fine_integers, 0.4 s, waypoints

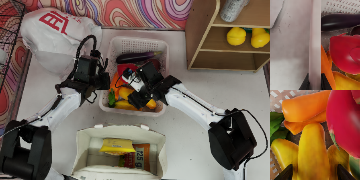R 364 48 62, 19 44 -88, 78 -61 -14, 66. L 425 175 92, 55 -27 -79, -8 -96 27, 15. Camera 32 44 905, 39 1 -92, 4 -100 1
36446,4817,6195,-25002,-11618,-5214,6636,42526,17457,9155,27260,45,8433,1484

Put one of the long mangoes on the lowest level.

36394,5189,5990,-25083,-11509,-5265,5197,42534,17398,9165,27218,10,8482,936
